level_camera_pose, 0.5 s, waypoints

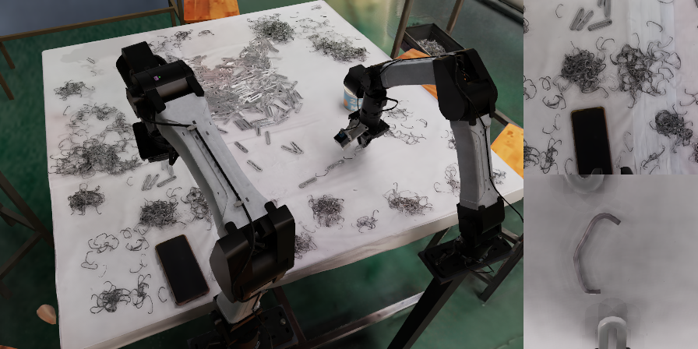R 301 825 871, 3 100 6, -56 -3 83, 12. L -169 533 540, -15 88 44, 94 -1 33, 12. Camera 847, 0 74 67, 100 0 0
R575706468503600506444497583012 L458633385485588544594499533012

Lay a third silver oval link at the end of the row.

R576708466505600502445501583007 L458633385485588544594499533013
